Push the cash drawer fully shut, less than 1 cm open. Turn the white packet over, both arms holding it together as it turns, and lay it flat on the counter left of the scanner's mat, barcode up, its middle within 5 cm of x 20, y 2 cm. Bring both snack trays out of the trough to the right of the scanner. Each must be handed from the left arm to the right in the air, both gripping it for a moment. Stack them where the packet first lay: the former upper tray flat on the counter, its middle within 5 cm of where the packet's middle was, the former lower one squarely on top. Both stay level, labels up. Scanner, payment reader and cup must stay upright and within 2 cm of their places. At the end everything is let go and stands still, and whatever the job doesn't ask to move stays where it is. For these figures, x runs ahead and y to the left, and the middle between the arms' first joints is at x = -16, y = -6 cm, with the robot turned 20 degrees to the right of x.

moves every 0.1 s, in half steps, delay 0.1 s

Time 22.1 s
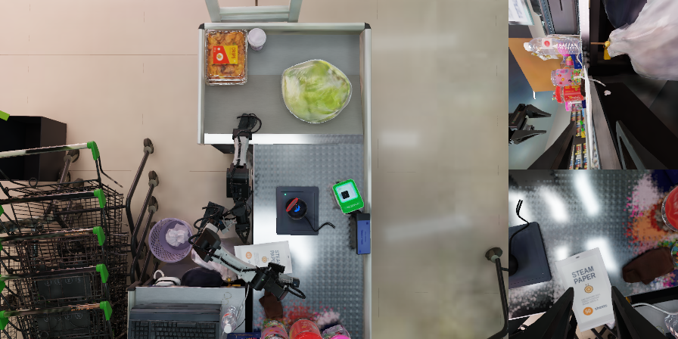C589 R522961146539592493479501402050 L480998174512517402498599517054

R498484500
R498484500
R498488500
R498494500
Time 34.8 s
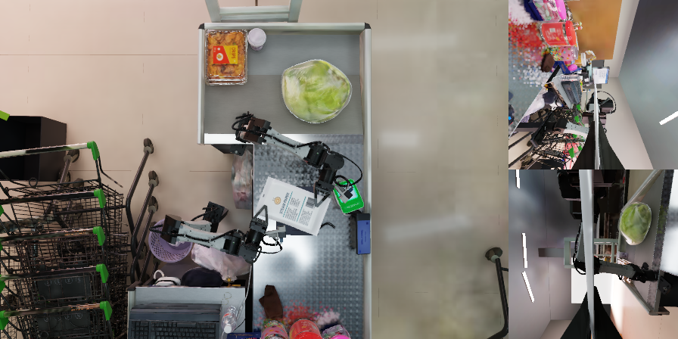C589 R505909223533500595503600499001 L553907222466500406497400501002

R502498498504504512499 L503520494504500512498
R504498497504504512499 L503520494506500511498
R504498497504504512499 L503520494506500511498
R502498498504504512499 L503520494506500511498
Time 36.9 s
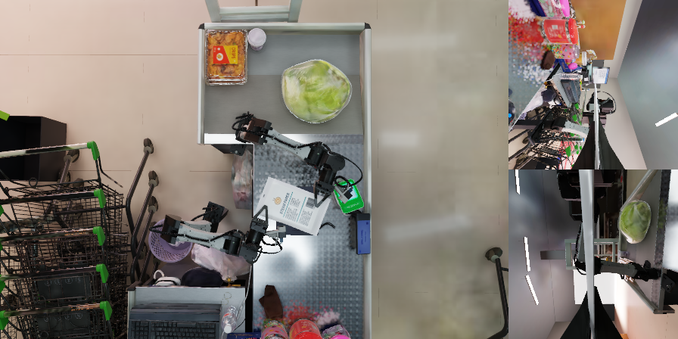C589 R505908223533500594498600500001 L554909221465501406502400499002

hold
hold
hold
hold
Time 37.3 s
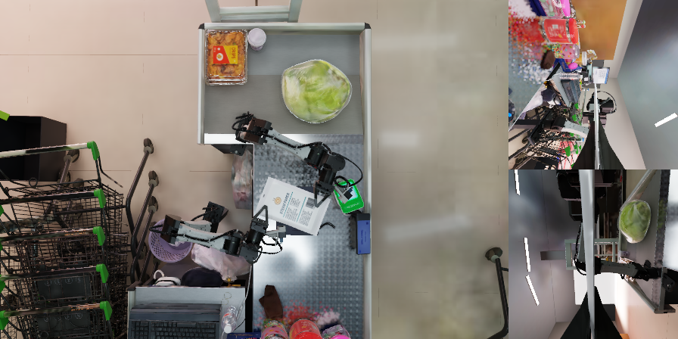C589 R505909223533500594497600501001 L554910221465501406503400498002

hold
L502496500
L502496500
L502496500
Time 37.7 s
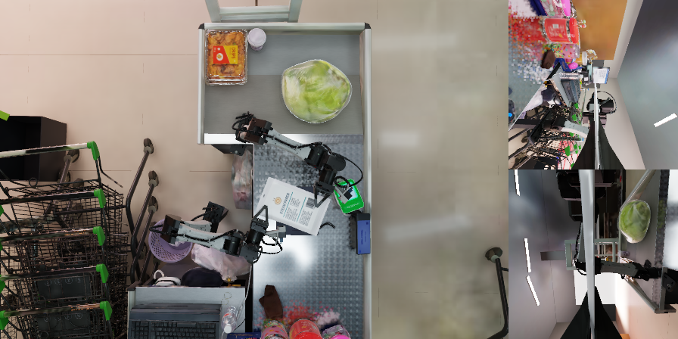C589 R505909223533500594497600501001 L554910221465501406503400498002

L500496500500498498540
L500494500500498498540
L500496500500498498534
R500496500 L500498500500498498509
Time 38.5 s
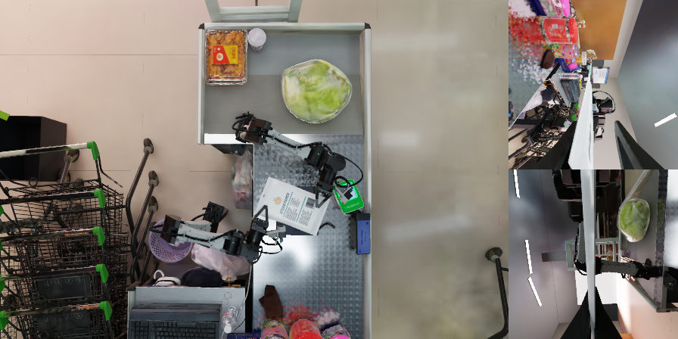C589 R505909223533501594495600501001 L554908221465501406502400499049

R500496500499502494499 L500510500
R500496500 L500512500
R500496500499502494499 L522514531500478502500
R500498500499500494499 L545514565500460502500
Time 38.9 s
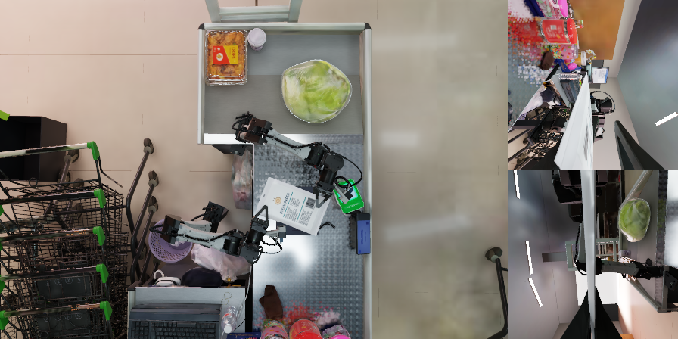C589 R505909223534500594494600502001 L554908221465500406501400499049

R500498500499500492499 L567510596504440497500
R500500500497500492499 L574490615505428489500
R516528544495500495499 L574482615511422478500
R534556586492500497499 L576494613517420476500
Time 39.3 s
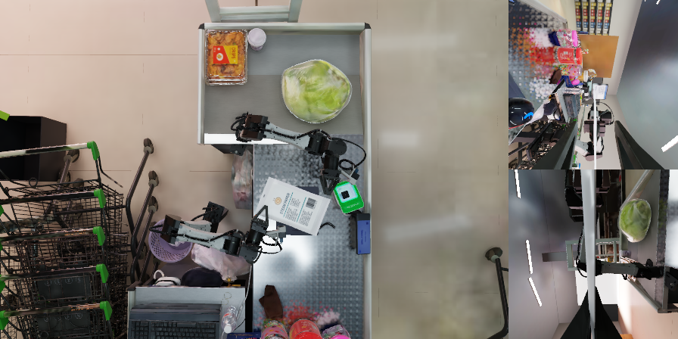C589 R505908224534500594496600501001 L567909238498502400501400497049

R550580620490500499499 L586510614525418474500
R568600620489508506499 L593516619529414474500
R579612610484514504499 L586512632537416473500
R579606607483516494499 L573500642543416472500
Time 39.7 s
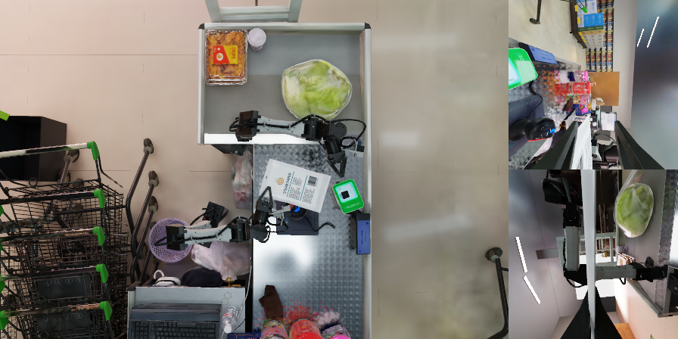C589 R510921247526508596488599495001 L582913256538514409497401484049

R572608597482514488499 L557494654551420473500
R565612592482512486499 L544490662557422474500
R557622579480510487499 L525492670564426479500
R550628572478508487499 L511498676569428485500
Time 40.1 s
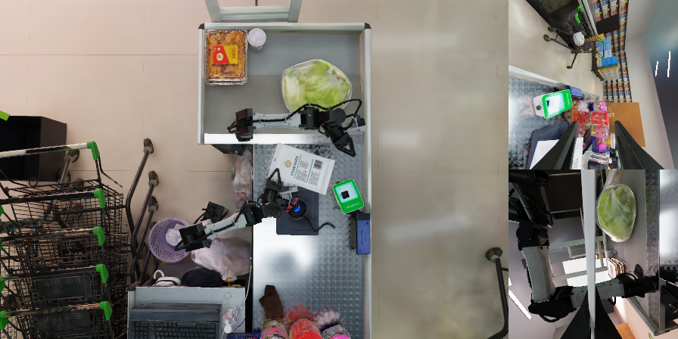C589 R519942263527520594483597484001 L592915280571529436501409460049

R542632561476506485499 L490502681574432494500
R538636557476504485499 L476504681577436500500
R534626546480504485499 L454506682580440509500
R531614538484502484499 L438508682581444515500
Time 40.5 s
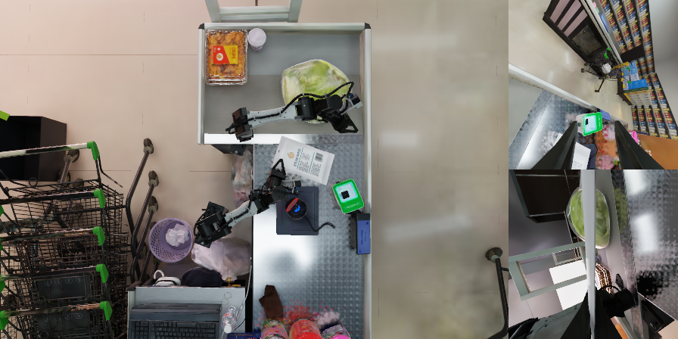C589 R523968272527536589478593469001 L592919307584547474521427435049

R530588526489502481499 L417512677582448523496
R527570519495500478499 L402512674581450530500
R524548513499498478499 L385514665580454538500
R517542510502498484499 L374512658579456544500
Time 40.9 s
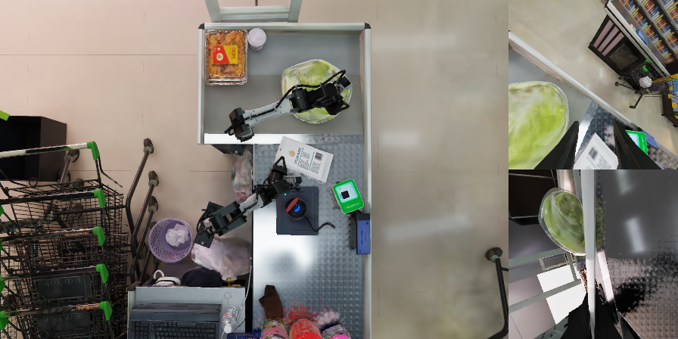C589 R525982275528541587480591463001 L582925333576563514548460422046

R511534507501498490499 L358514646575460550500
R507530505501500494499 L347518636570462557500
R503522504 L333530623565466566500
R500518502 L325542612560466573500
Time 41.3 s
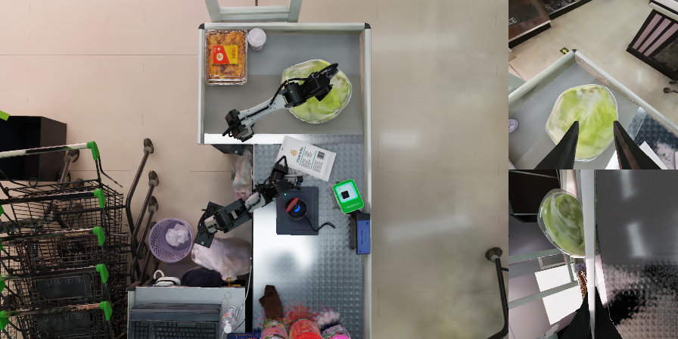C589 R527985276530539587485592464001 L563929354553570548567500426046

R499520490490504487540 L319548597553468580500
R499522476480508474540 L318546585549470582500
R497524464469510464529 L316542569544472585500
R492518459460508457505 L312540557540472587500
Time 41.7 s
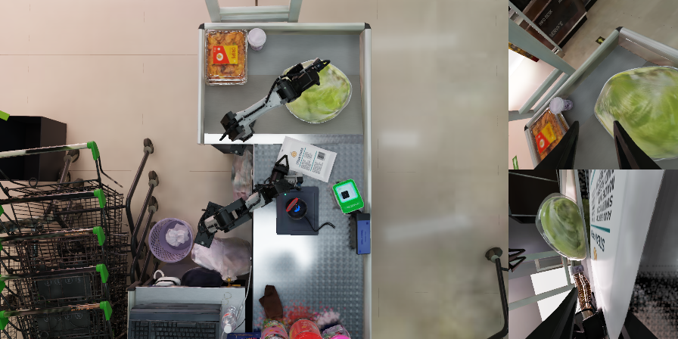C589 R527989273535544583488590458042 L538939367516571568568542440046

R492502457450502456500 L314538543532474589500
R488496455443498463500 L314538531528474591500
R477508451436494476500 L331530523525476583500
R465524448430492489500 L349522516524478577500
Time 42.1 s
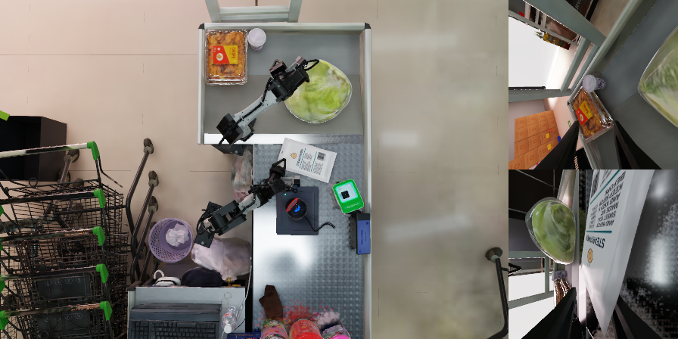C589 R527987268544554571503579438044 L512949372477564574546574451046

R458522445427490498500 L379508516524482561500
R458506445425488500500 L401500513523484549500
R460458441439492494500 L427490512521488536500
R455424435448496491500 L444486507520490526500
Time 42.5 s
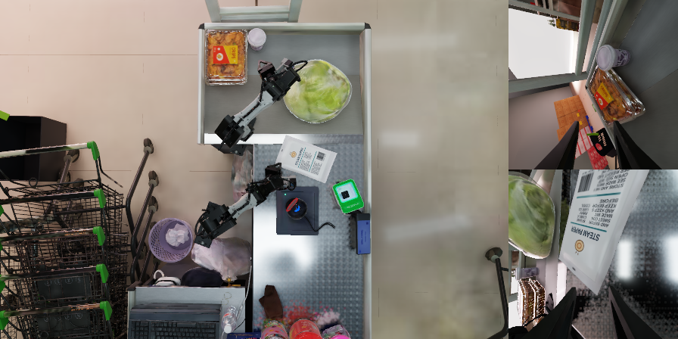C589 R521987262542574553507555417044 L498954374457551574526586456046

R449396438466506490500 L462482503518492516500
R448380446478512489500 L472484500515494508500
R448372459493520491507 L478484499515494504500
R449370464503526492507 L477488497512494502500
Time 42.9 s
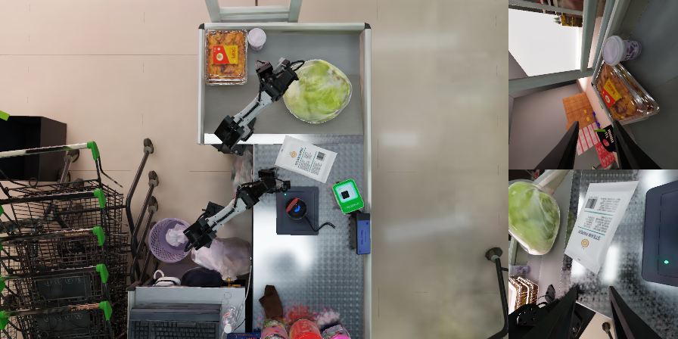C589 R514966255551574544510546412047 L496953375454547576521588458046

R458386469507528495506 L477490495512492502500
R464404473508528497500 L477492495510492503500
R474438475504524499500 L477492493510492503500
R481462480502520502500 L477492493510492503500
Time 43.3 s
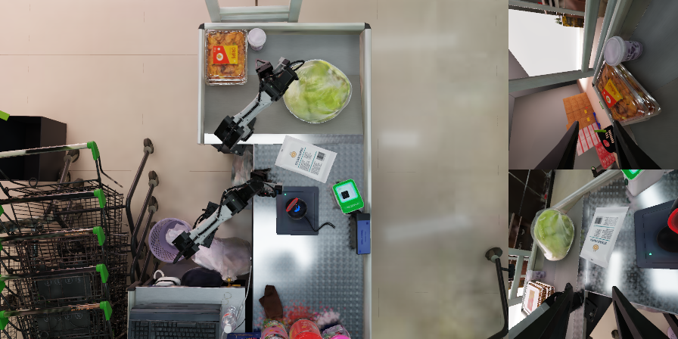C589 R509948253559568543503551414052 L496953375454547576521588458046

R490482483500514502500 L477492493510492503500
R496488486500510500500 L477492495510492503500
R499488490500506498500 L477492493510492503500
R499486494 L477492493510492503500
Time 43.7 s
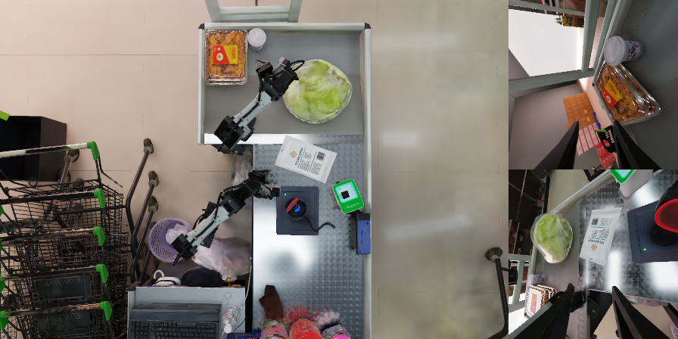C589 R508948252559570540498551414052 L496953375454546576521589458046

R499484496 L477492493510492503500
R502484498 L477492495510492503500
R502482498 L479494495510494503500
R500484498 L481494494510494501500
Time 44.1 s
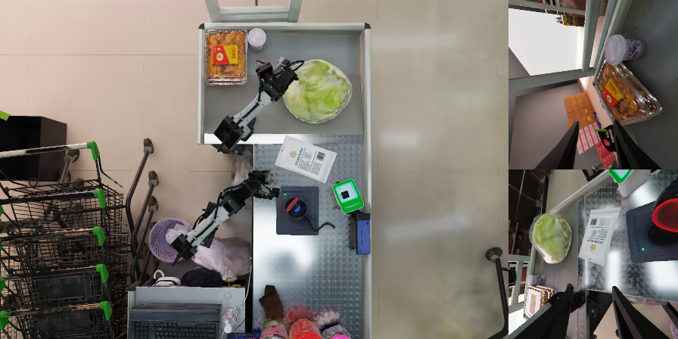C589 R508948251560570539498550414052 L495953375453545576520589459046

R500486498 L485494496508494501500
R500488498 L485492496508496499500
R500490500 L488492498508496499500
R500490500 L488494498508496499500
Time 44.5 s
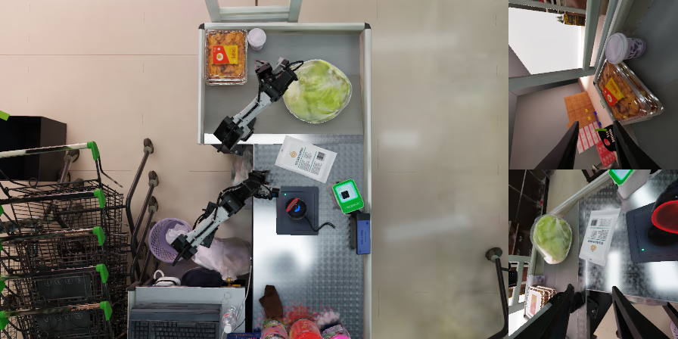C589 R508947251560570539498550414052 L495953375453545576520589460046

R500490500 L488494498508496501500
R500490500 L488496498506496501500
R500490500 L487496496506496501500
R500490500 L487496496506496501500
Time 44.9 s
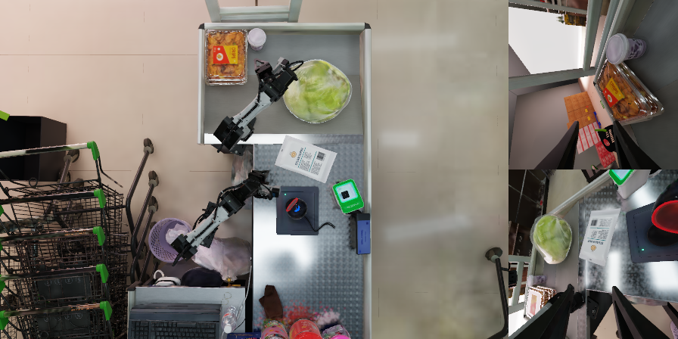C589 R507947251560570539498550414052 L495953375453545576521589460046

R502492498 L487496496506496501500
R502494500 L485496496506496501500
L487496496506496501500
L490496497506496499500
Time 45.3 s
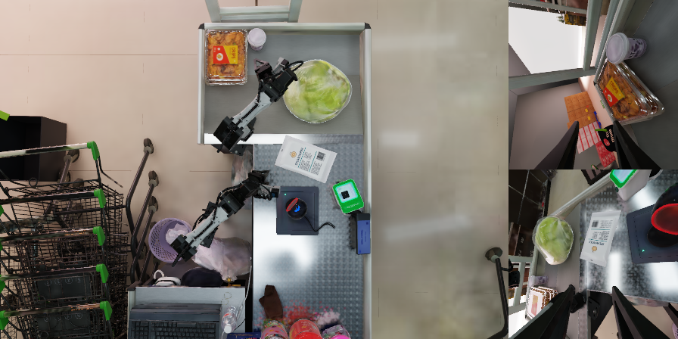C589 R508946251561569539498551414052 L494953375453544576520590461046

L490494499506496499500
L492496499506496499500
L492496499506496499500
L492496499506496499500
L492496499506496499500
L487524506510494503500
L480554515515494506500
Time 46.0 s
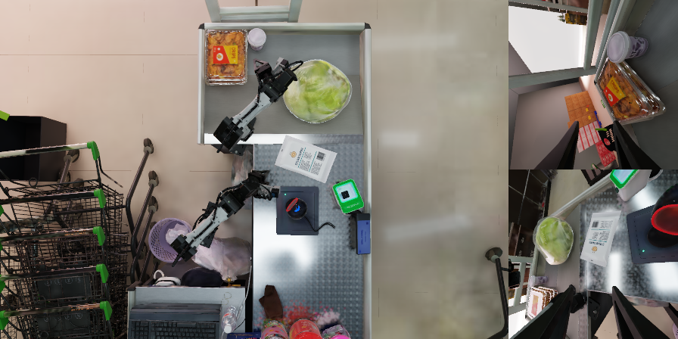C589 R508946251561569539498551414052 L493953375452543577520590462046

L479574521515492508500
L486570528519494508500
L497558535523496505500
L499560534521496505500
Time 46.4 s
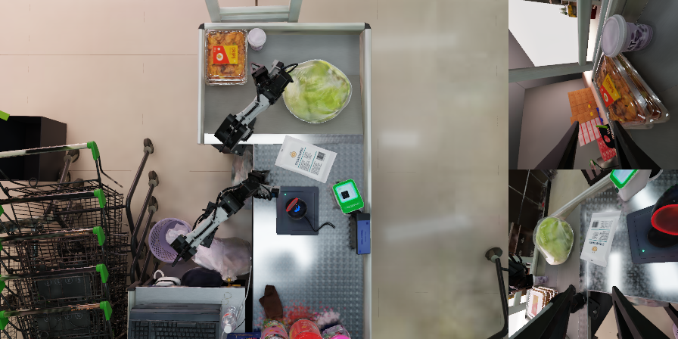C589 R508946251561569539498551414053 L488967376446536576516593468046

L500554532521498505500
L502550530521498503500
L503546526521498503500
L505544524520498501500
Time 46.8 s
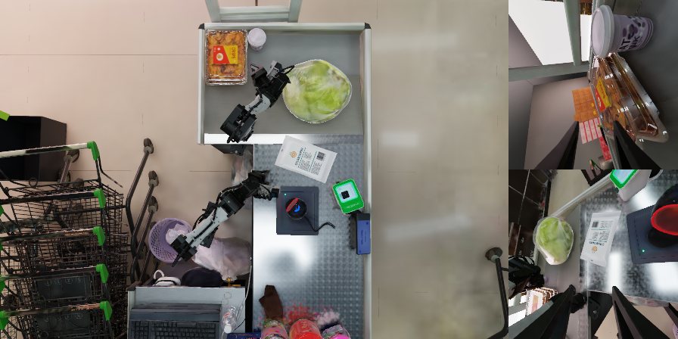C589 R508946251561569539498551414053 L487979379444529577512596473046

L505542520520498501500
L504540516520500501500
L500534514518500502500
L498530512518500500500
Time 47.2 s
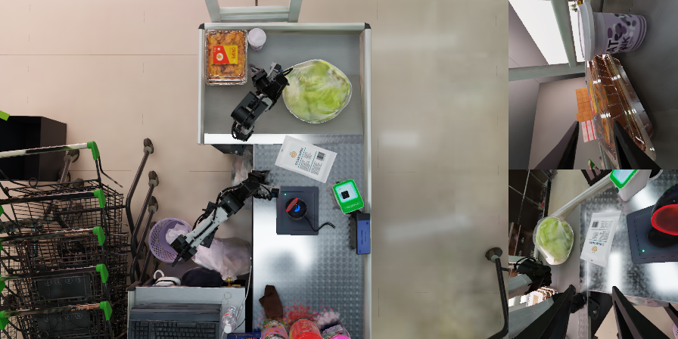C589 R508946251561569539498551414053 L487988380442523579508597478046

L488518516518500498500
L480514517516500498500
L472504518512502496500
L472498520510504497500
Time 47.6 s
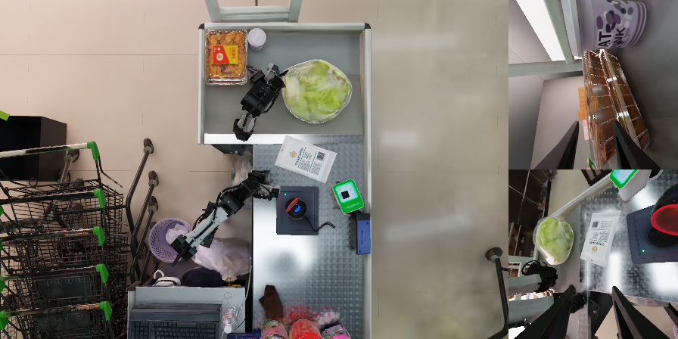C589 R508946251561569539498551414053 L482992381439518577507598483046

L485494520507508495500
L496500519503512496500
L506502513501512496500
L510506511500512498500
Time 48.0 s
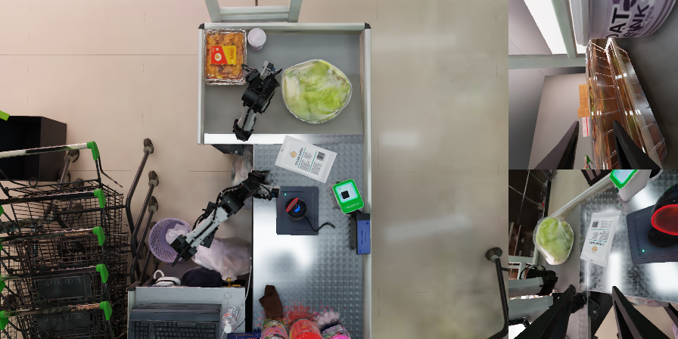C589 R508946251561569539498551414053 L478990382439515578509599487046

L511510509498510498460
L509512507496510501460
L507512505496508501474
L500510502496504503495
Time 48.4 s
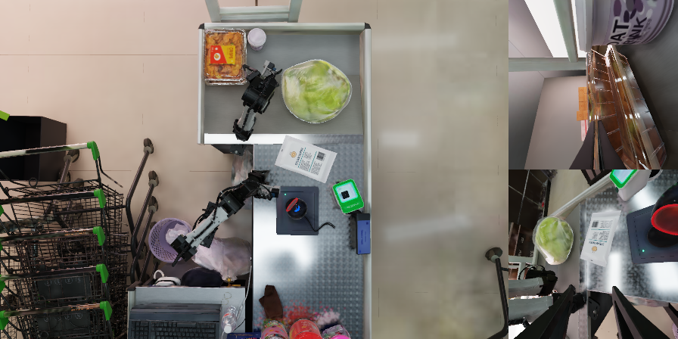C589 R508946251561569539498551414053 L479990383441515579510599488004

L500512500494504503500
L502514500494504503500
L502514500494504503500
L501482496499504506497
L503450492503504510497
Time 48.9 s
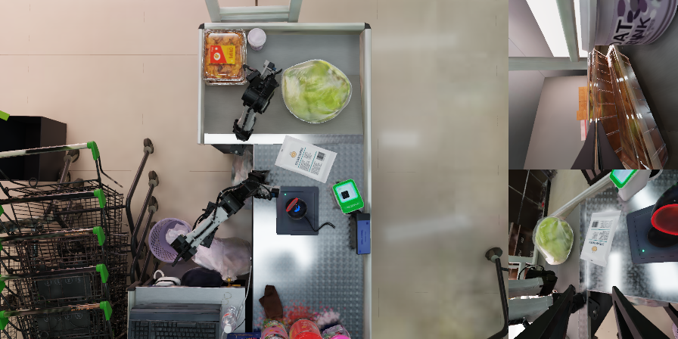C589 R508946251561569539498551414053 L479990383441515579510599488003

L504416487508504513497
L506392485514504512497
L508380481512504515498
L513374480508506515498
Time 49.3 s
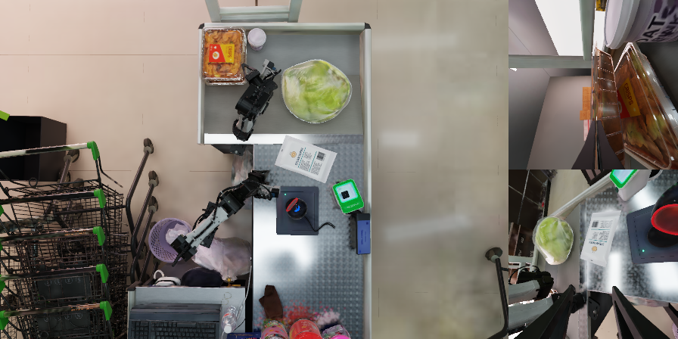C589 R508946251561569539498551414053 L478975381441507581506600496002

L515372480504508514498
L517378480498510514498
L520396487494512515498
L526406495492512515498
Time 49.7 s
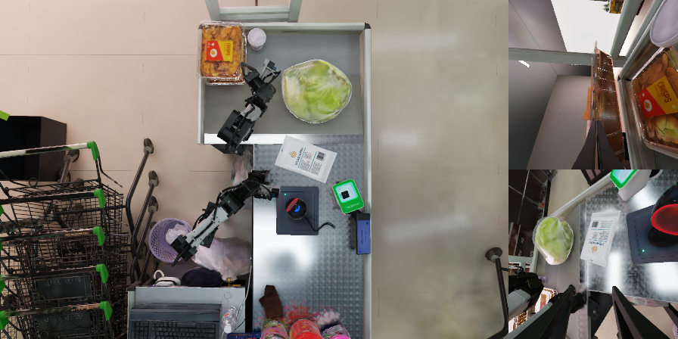C589 R508946251561569539498551414053 L478954376442500582505600504002

L526434501490512515498
L525450505490512513498
L523466507493510509498
L521470509499510504498
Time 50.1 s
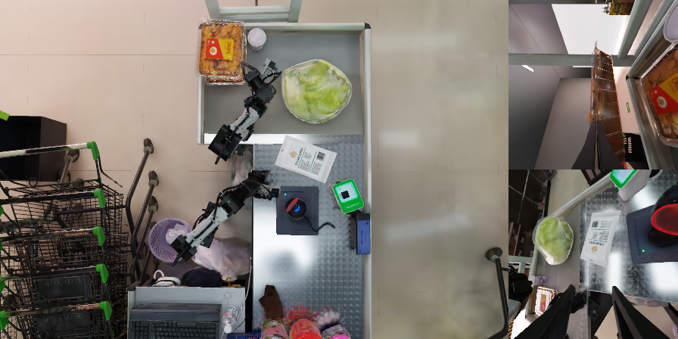C589 R508946251561569539498551414053 L479949375444501583499600498002

L521470509502510502498
L519468510506508499498
L521466509508508497498
L521466509508508497498
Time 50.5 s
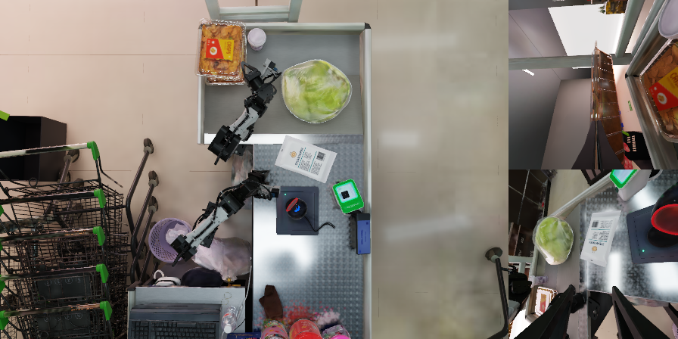C589 R508946251561569539498551414053 L479949375444502583497600495002

L519466510507508495498
L519466510507508495498
L519464510509508495498
L519462510509508495498
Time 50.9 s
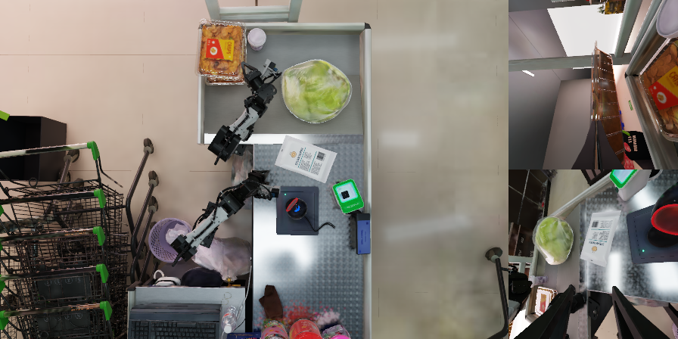C589 R508946251561569539498551414053 L479950375444503583496600494002

L519462510511508494498
L519462510511508492498
L519462510511508492498
L519462510511508492498
L519462510511508492498
L519462510511508492498
L517466508509508495498
L515472508507508495498
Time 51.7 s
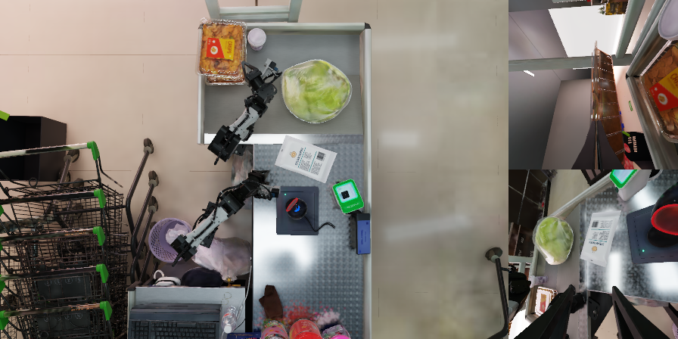C589 R508946251561569539498551414053 L480948375444502583497600495002

L515472506507508495498
L515472506509508495498
L515472508507508495498
L515474508507508495498
L515474508507508495498
L515474508507508495498
L515474508507508495498
R523492491516506498500 L568454497507534495498
R546482484531510494500 L623434488507558495498
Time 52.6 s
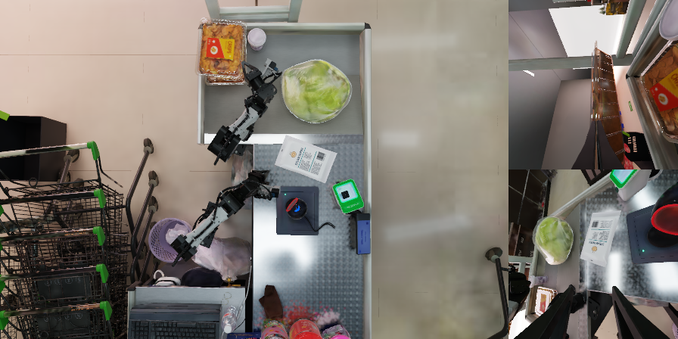C589 R508946251561569540498551414053 L481948375446502584497600495002

R566472481545514490500 L667416478507580495498
R573468486553512487500 L674414473504586497498
R570462495558508484500 L670428461500588502498
R572456496560508482500 L671438449499590504498
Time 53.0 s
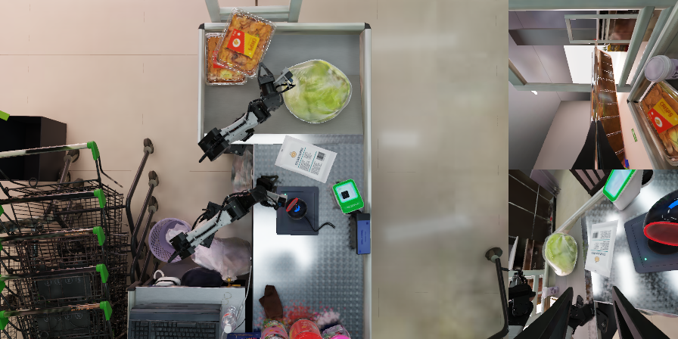C589 R519943245567559544489567427053 L505936370482500598501600500002

R572456498560506482500 L668444429499592504498
R574458498560506482500 L664444416500594502498
R574460498560506482505 L653446395502594500498
R572456496560508480505 L643446380502594498498
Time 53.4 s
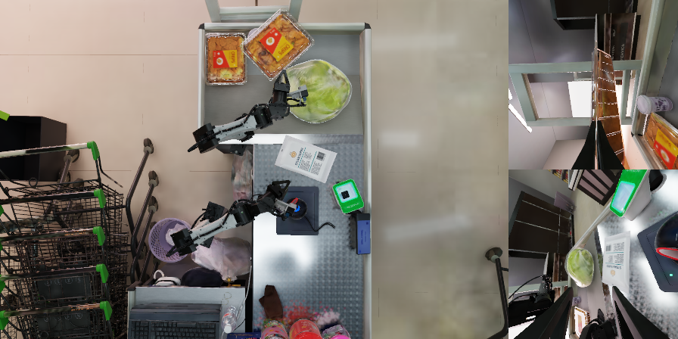C589 R531939242574543551487585448055 L529931357526502597496600498002

R572452494560508480500 L629446364501594496498
R571448490560510478500 L618444353501594492498
R567450487558510478500 L598448340501594490498
R561452486556508478500 L584448329500594488498
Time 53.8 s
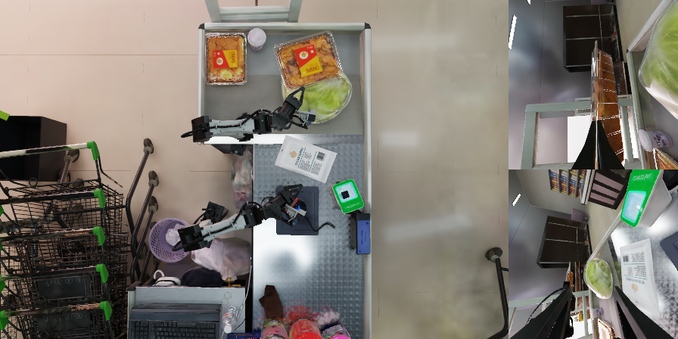C589 R544935239581525553488596473057 L547929336565505575493600499002

R549456487548506480500 L565452320500594488498
R539458489542504480500 L548450316498592486498
R525462493530502482500 L525452313498592484498
R515466494522502485500 L509452311496592482498
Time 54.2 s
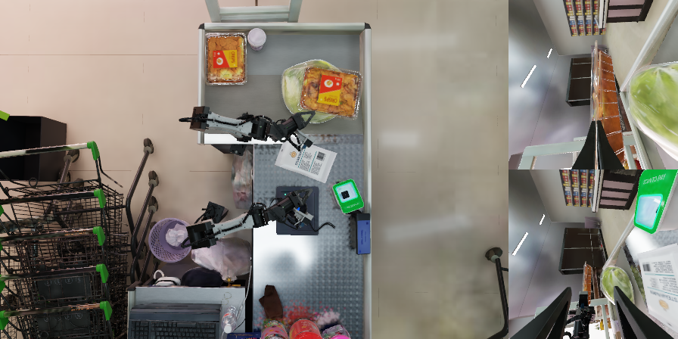C589 R552932237585511552491599493057 L555930309592508539490600502002

R506472497514500486500 L490456318494590483498
R502476498510498487500 L476464324494586483498
R500480498507498489500 L469472341494578485498
R500486498505498489500 L467480355494572487498
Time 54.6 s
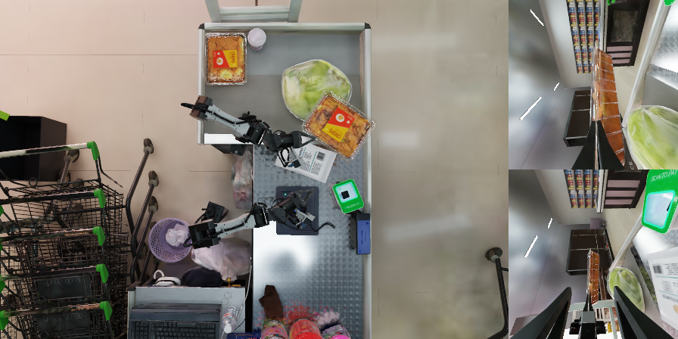C589 R553930237585507552493600498057 L553928283600507499493600503002

R500488498503498492500 L470482383494560489498
R500488498503498490500 L473476401492550487498
R500490498503498492500 L478472424492540485498
R500488498503498492500 L482470440492532485498
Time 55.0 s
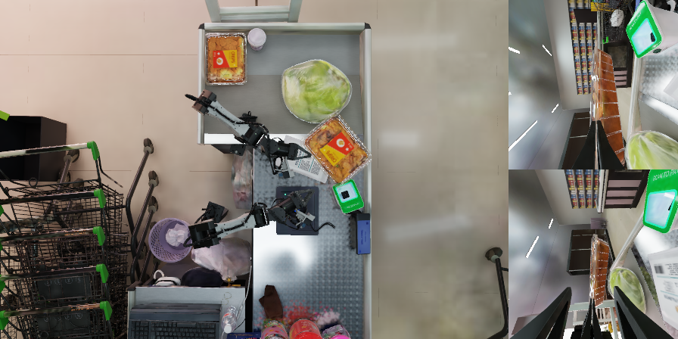C589 R553930237585507552493600499057 L549931270597509477492600505002

R499490496503498492500 L488466457490524485498
R498490498503498492500 L492460467490518483498
R498490498503498492500 L494460471490516483498
R498490498503498490500 L494460473490514483498
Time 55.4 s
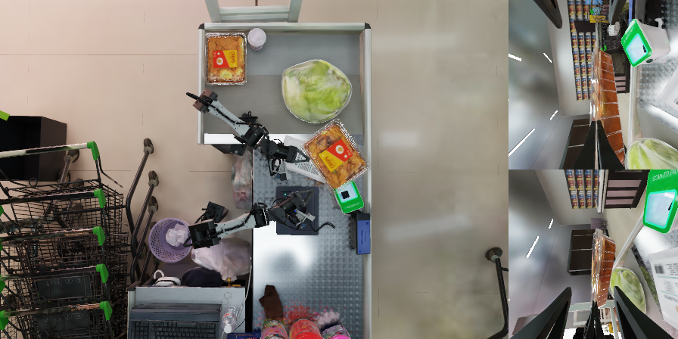C589 R553930237585507552493600499057 L549932268596510473491599505002

R498490498501498490500 L495460474490514483498
R498490498501498492500 L495460474490514483498
R498492498501498492500 L497460474490514483498
R498492498501498492500 L497460474490514483498
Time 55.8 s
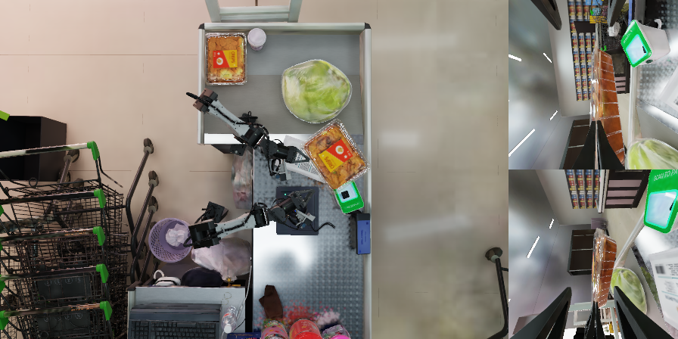C589 R553930237585506552493600499057 L549932267596510473491599505002

R498492498501498492500 L495460474490514483498
R498492498501498492500 L495458476490514483498
R498492498501498492500 L495460476490514483498
R498494498501498492500 L495460476490514483498
L495460476490512483498
R498506500 L495460476490512483498
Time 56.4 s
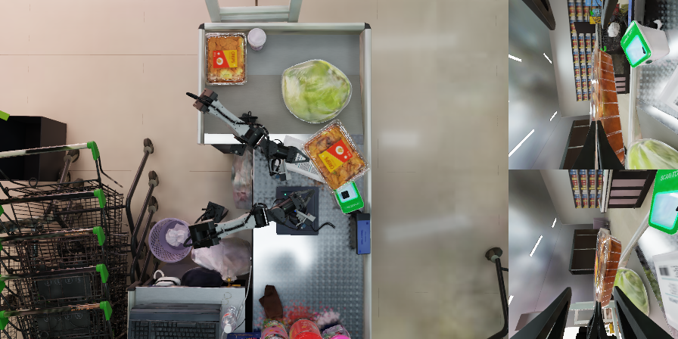C589 R553927237585502552497600500057 L549932267596510472491599505002

R498512500 L497458476490512483498
R498514500 L497458478490512483498
R498514500 L497458478490512483498
R498514498 L497458478490512483498
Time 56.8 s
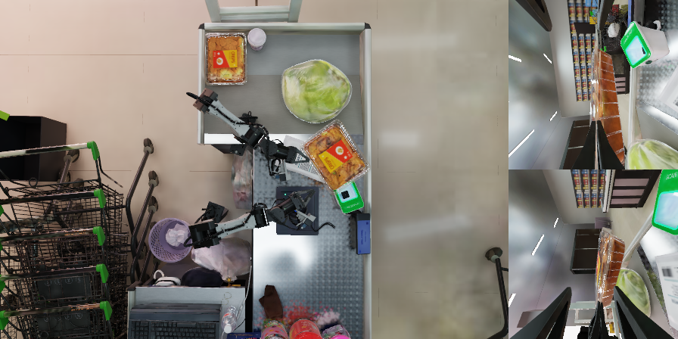C589 R553927237585501552498600501057 L549932267595510472491599505002

R498514498 L497458478490512483498
R498514498 L497458478490512483498
R498514500 L497460480490510483498
R498514500 L496462484490508483498
R498512500 L497466490492506487498
